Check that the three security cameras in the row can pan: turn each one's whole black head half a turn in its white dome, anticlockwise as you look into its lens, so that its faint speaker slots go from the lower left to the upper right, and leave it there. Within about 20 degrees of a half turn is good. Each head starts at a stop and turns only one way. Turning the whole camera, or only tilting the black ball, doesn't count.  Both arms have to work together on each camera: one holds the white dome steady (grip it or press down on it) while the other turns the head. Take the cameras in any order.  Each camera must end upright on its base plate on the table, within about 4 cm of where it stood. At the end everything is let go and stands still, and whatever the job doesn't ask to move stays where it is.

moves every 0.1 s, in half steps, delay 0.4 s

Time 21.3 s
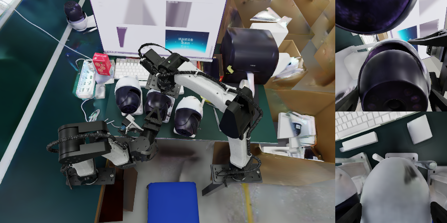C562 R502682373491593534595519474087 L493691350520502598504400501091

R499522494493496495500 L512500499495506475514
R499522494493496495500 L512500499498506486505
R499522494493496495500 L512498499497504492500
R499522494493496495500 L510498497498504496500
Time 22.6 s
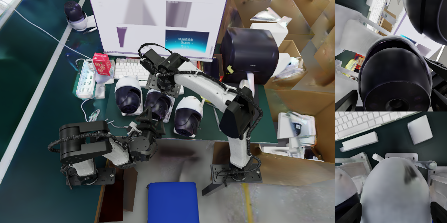C562 R502682373491593535595519475087 L494691350523502597454412513093

R499522494493496495500
R499522494493496495500
R500518496493496495500 L500500498
R500512496493496495500 L498500496
R500506498493496495507 L497500494500498502500
R498502498493496495507 L497500490
R500494496494496495505 L496500485500494500500
R501482494 L494500481500494500500
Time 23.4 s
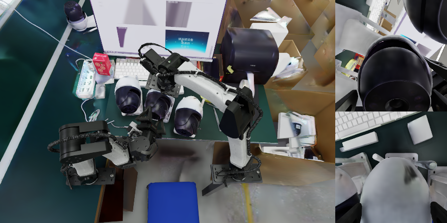C562 R502682373491593535595519475087 L494691350523502597454412513093

R501472492 L491500477500492500500
R503464492 L487498476500490498500
R505450493 L483496474500486498500
R507438493 L477492473503482494500
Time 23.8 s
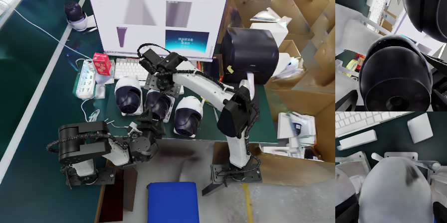C562 R501683373492594532595517475093 L494692349522503597455411513094

R508428485508500503500 L469486470502486500500
R511424477514502502500 L461480469501490508500
R515426453524504499500 L443472473499494526500
R520418434534508500500 L426476478499496546500
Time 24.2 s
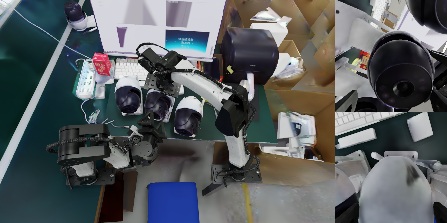C562 R501682373493595530596515475093 L495693344522504598458410513094

R521412420544508505500 L419492491497498564500
R522402430555512510500 L420512499495500578500
R526406445563514515500 L418530511490502587500
R523412454566514520500 L417538519485504593500
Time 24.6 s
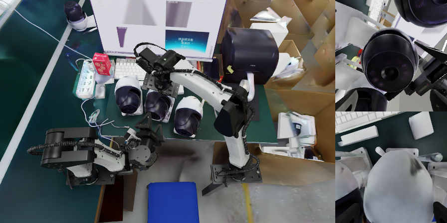C562 R500681366495595530596513477093 L491685340522504597461409513094

R519422456570512524500 L412536530477506596500
R511424459573510530500 L416526531469510595500
R497430459578508537500 L414508533455514594500
R484432462582508543500 L410502532443518594500
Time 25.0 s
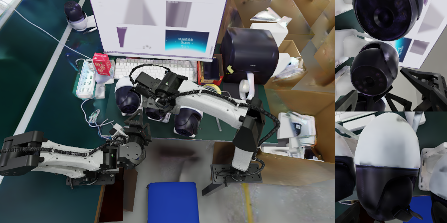C562 R502678349493589546597516483093 L480682341521513597489402516094

R459436473583510552500 L422492535431528591500
R439438485582512558500 L436488533422536586500
R419440507578518561500 L465490542421550578500
R405446521573526563500 L490502551419560571500
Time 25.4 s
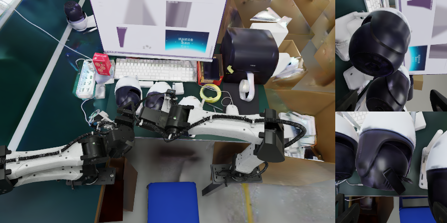C562 R501681336485573567597525495093 L466678348513537592526409533094

R401460541563534562500 L504516557426570564500
R408464552558538561500 L511518560431576555500
R418460563549542564500 L512518558442580546500
R428456570545544567500 L511522560447580542500
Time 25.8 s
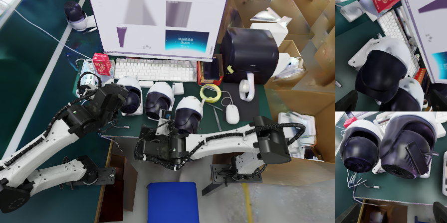C562 R490686332473545585591542507093 L457669360503570571559441555094

R442444572537544567500 L509528549456574535500
R452430567531542568500 L505528543463566528500
R471420547524534557500 L499526526474550519500
R484422534517528546500 L496520520480536514500
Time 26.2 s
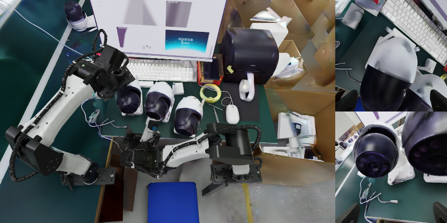C562 R474697338475522594583555509093 L459669372504590544586475544094

R500430522512524534500 L493518509489522511500
R504438515509520523500 L495514511493512507500
R509446511506518517500 L493516511497506506500
R509450511505516513500 L494514515
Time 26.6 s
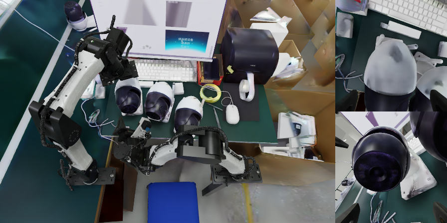C562 R466697346482507598570571507093 L460671378504596528597489521094

R509454509505516511500 L494514517
R507454509503516510500 L494514517
R507460509503514508500 L496514518
R509474507502510504500 L498510516
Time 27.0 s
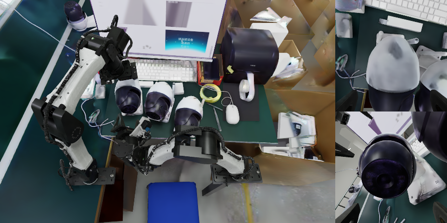C562 R466695346484504599566575507093 L460671377504597525598492516094

R510486503 L501504512
R504490500 L501498510
R500490500 L501498510
R498490500 L499498508
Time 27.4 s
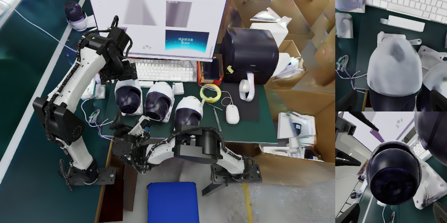C562 R466691347490502599562578505093 L460673378503597523598493516094

R498490500 L499498506
R498490500
R498488500
R498490500
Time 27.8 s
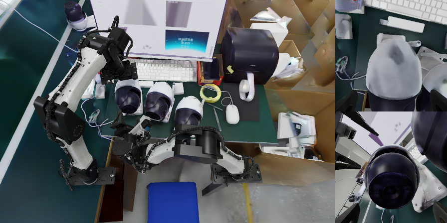C562 R467691348492502600563577504093 L460673379504597525598492516094

R498494500
hold
hold
hold
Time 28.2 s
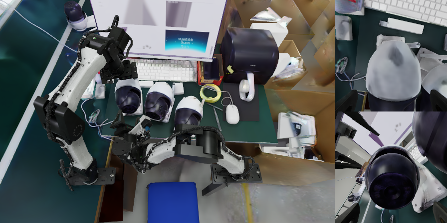C562 R467690348492502600563577504093 L460673379503597525598492516094

hold
R495500507500496502500 L502508500
R494498517 L504518500
R493498523500494502500 L504524500500502500500
R491496527500492502500 L504532498
R489496523500492502500 L504530496498504500500
R488496519500490502500 L504524496
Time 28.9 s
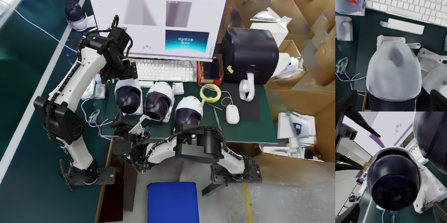C562 R467689348492502600563578504093 L460673380503596526598492516094

R488496515502492504500 L504522496
R490494513502492504500 L504520496500506498500
R490494513502492504500 L504518496
R490496513500492504500 L502514496
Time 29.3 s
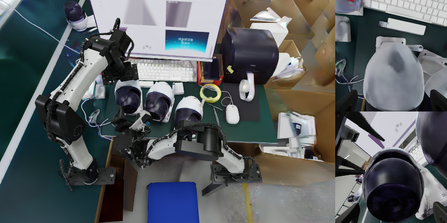C562 R467690353490503599564577504093 L460677381503597525599493516094

R493498511499494506500 L503510494
R493498511499496506500 L503510492
R493500509 L501510492498504498492
R493500507501500506500 L501508490498502498492
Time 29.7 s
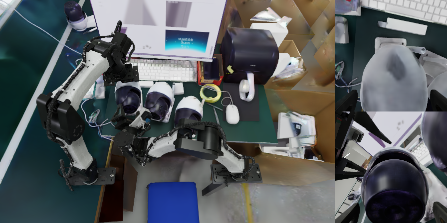C562 R466690355488503599564576505093 L461680381503597525599493514094

R493502505 L501506490498502498495
R494504501 L501506488
R494506501 L501504488
R494506501 L499504488
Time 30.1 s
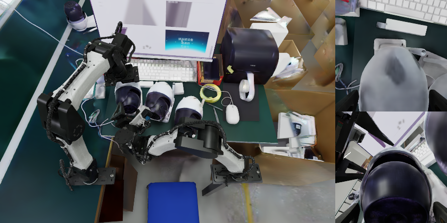C562 R466689357488503599564577505093 L461681382503596526599493513087

R494506501 L501502490
R494504501 L499502490
R496504502 L499502490
R496506502 L499502490
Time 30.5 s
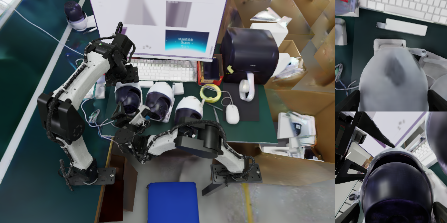C562 R466689357488503599563577505093 L461682382503597526599493513087

R496506502 L499502490
R496504502 L501502490
R496504500 L501502490
R496504500 L501502492
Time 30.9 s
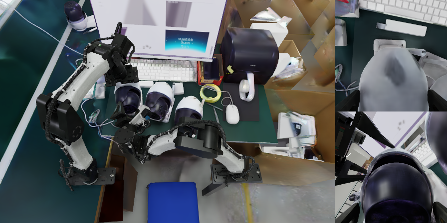C562 R466689357488503599563578505093 L461682382504596527599493513087

R496504500 L501500492
R496504500 L501500494
R496504500 L501500494
R496504500 L503500494
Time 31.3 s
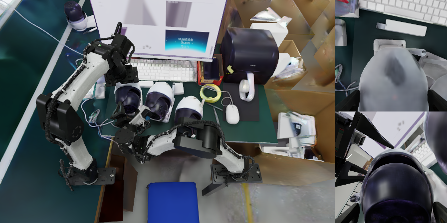C562 R466689357489502599562578505093 L461682382504596527599492513087

R496504500 L501500494
R496504500 L501500494
R496502500 L501500494
R498502500 L501500494
L500500496
L500500496
L500500496
R500502502498498498491 L500512496
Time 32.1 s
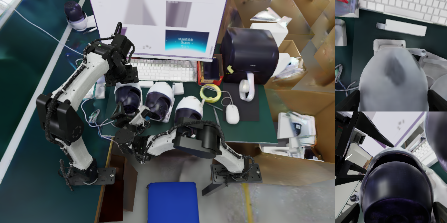C562 R466689357488502599562578506093 L461682382504596527599492513087

R500502504498498498491 L500524496
R500500504501498490483 L502522498
R500500504502498478491 L502522498
R500500504506498448491 L502522500494498501500
R500500504509496422491 L502522500494498501500
R500500504513496387490 L500522500494498501500
R500500504516496359490 L502522500494498501500
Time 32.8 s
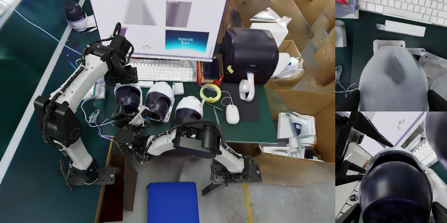C562 R466690357488503599564577506091 L460682382505596529599491512087

R502500504520494339490 L502522500494498501500
R502500502522494327490 L502522498494500501500
R502502502522494321490 L500522500494498501500
R502502502522494319490 L500522500494498503500
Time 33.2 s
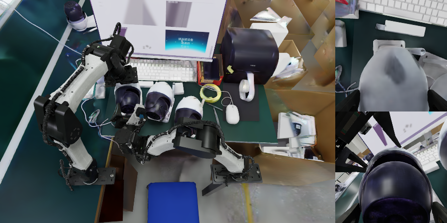C562 R466689357488503599589544510091 L460682382505596529599491512087

R502502502522496319490 L500522500494498503500
R504504502522496319490 L500522500494498503500
R504504502522496319490 L498522500494498503500
R506504503522496319490 L498520500494498503500
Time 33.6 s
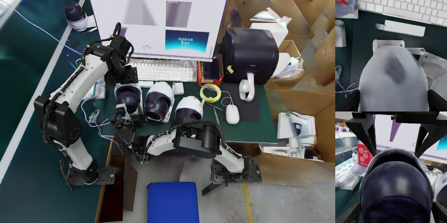C562 R465689357487503599593465513091 L461682382505596529599491512087

R506504503524498322490 L498520500
R508504503524498322490 L498520500
R507502505521498351490 L498520500
R507502505515500383490 L498520500494500503500
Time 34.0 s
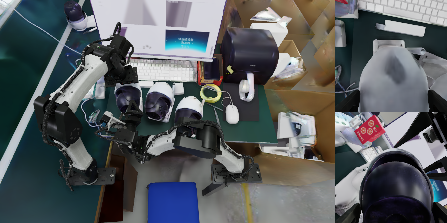C562 R465689357486504599534406508091 L461682382505596529599491512087

R507500505510500427490 L498520500494500503500
R507500505507502457490 L498520500
R507500505504502478514 L500520500
R506498503503502490505 L500520500494498501500
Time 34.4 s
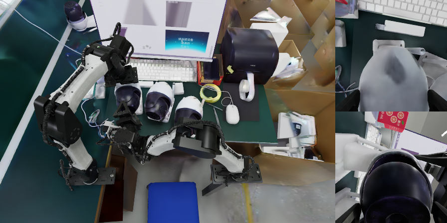C562 R464690357487505599460409499090 L461682382505596529599491512087

R506498503 L500520500494498501500
R510498503 L500520500494500503500
R512498503 L500520498494500503500
R512498503502506502500 L500520498494500503500
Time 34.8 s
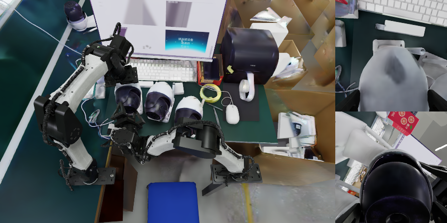C562 R464690357486505599444418496093 L461682382505596529599491512087

R512498503500506502500 L500520500494498501500
R512498503 L498520500494498503500
R510498501 L498520500494500503500
R510498501 L500520500494500503500
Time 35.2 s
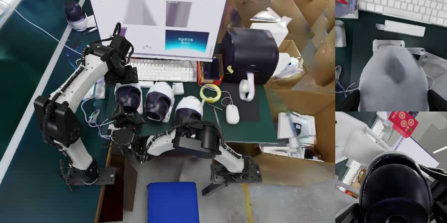C562 R464690357486505599442418495093 L461682382505596529599491512087

R510498501 L500520500494500503500
R508498501 L500520500
R508498501 L498520500494498503500
R506498499 L498520500494498501500
R504498496 L498520500494498503500
R504498496 L500520500494500503500
R504500496 L500520498
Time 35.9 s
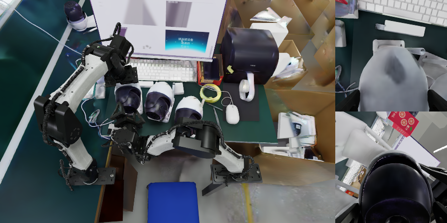C562 R464690357487504599443418496093 L461682382505596529599491512087

R504500496 L498520500494500503500
R504498496 L498520500494498503500
R504500496 L500520500494498503500
R504500496 L500520500494500503500
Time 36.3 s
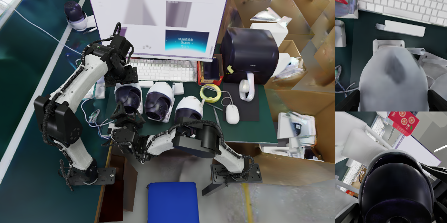C562 R465690357487504599444417496093 L461682382505596529599491512087

R504500496 L498520500494500503500
R504500498 L498520500
L498520500494498503500
L500520500494498501500
L500520500
L500520500494500503500
R498504498 L500520498494500503500
R500502496 L500516500
L498510500494498503500
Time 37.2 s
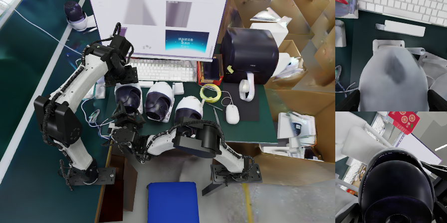C562 R465690357488504599444417497093 L461682382505596529599491512087

R503502494 L498506500494498503508
R501502492500502500500 L500500500494500503508
R501502488 L498492500496500504505
R502502486 L498482504
R502502480502504498500 L498472504
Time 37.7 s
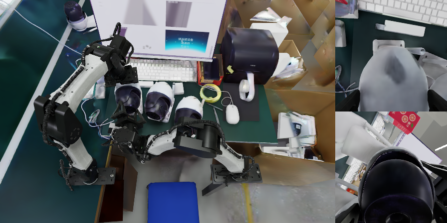C562 R466689357488504599444418497093 L461682381505596528599491512089

R500502478 L497464508
R501502472502504500500 L497452510506498503500
R499500470502504500500 L496442514510498503500
R496500465 L496432516514498502500
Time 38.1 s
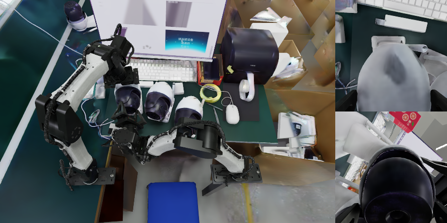C562 R466689356490504599443418498093 L461682379505597524599492512094

R492498463502500502500 L498432522516498502500
R490498467 L499436524518498500500
R489498477 L499450526518498502500
R488498481500498502500 L499454526516498502500
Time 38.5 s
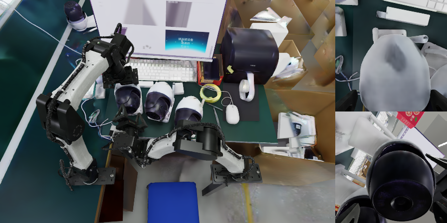C562 R468689352495503600443418500093 L460679377504598519599493513094

R488498483 L501454528518498500500
R486498478 L503450530520498500500
R484496478502494504500 L501452528520498500500
R484494480502494504500 L503450528520498500500
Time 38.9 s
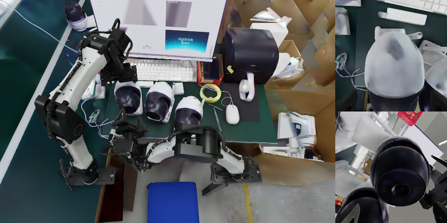C562 R469689348497502600442418501093 L460675376504598518599494513094

R484492482501494506500 L503452530520498500500
R483494486501494506500 L503458530520498500500
R483496490499494506500 L503464530520498500500
R483496492500492504500 L503466530520498500500
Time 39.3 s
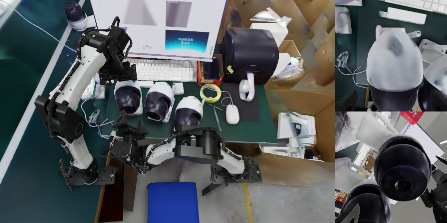C562 R470690346499502600441419501093 L460672376504598518599493513094

R481498494500492504500 L502466532520498500500
R481496494500492504500 L502466532520498500500
R481496494500492504500 L504466535520498500500
R481496494500492504500 L503472528518498500500
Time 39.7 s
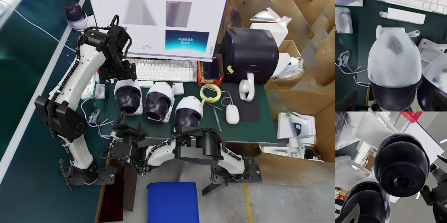C562 R470690345500502600441419502093 L460671375504598518599494513094

R483496494500492504500 L500482520514498502500
R484496498500494504500 L498492514508498503500
R486496498500494504500 L500494514508498501500
R490496501 L501494512506498499500
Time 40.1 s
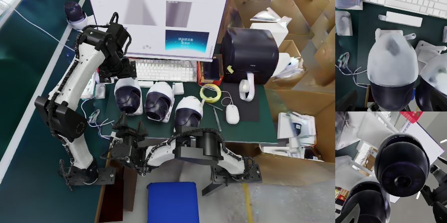C562 R470690345500502600441419501093 L460668377505598521599492512094

R494498501 L503496510
L501498506
hold
hold
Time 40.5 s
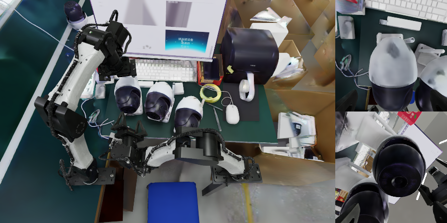C562 R468689344497502600442418500093 L460667378504597524599493513094

hold
hold
hold
hold
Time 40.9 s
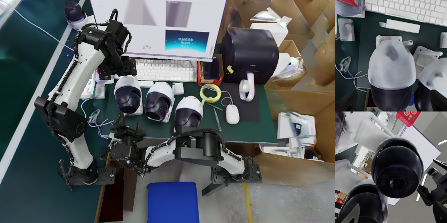C562 R468689344496502600443418500093 L460667379504597525599492513094

hold
hold
hold
hold
